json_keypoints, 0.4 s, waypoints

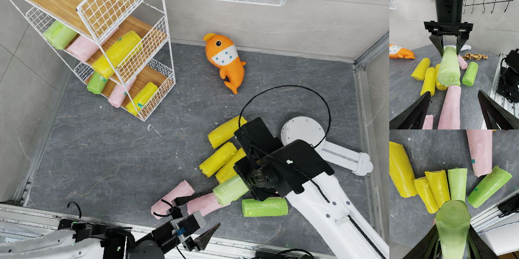R 224 -134 146, -1 4 -100, -76 -65 -2, 40. L 128 -35 147, 60 -76 -25, -78 -63 1, 80. Camera 150 -3 723, 31 5 -95, 15 -99 0
{"right": {"points": [224.9, -138.9, 266.4, 247.1, -114.1, 147.2, 201.1, -153.0, 145.8]}, "left": {"points": [55.3, 55.4, 177.1, 88.9, -66.6, 147.5, 166.6, -4.3, 146.7]}}

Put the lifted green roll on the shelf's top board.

{"right": {"points": [223.5, -140.5, 263.5, 242.1, -123.7, 143.5, 204.0, -155.9, 143.5]}, "left": {"points": [56.1, 54.8, 174.2, 91.9, -66.3, 143.2, 168.9, -2.0, 143.2]}}
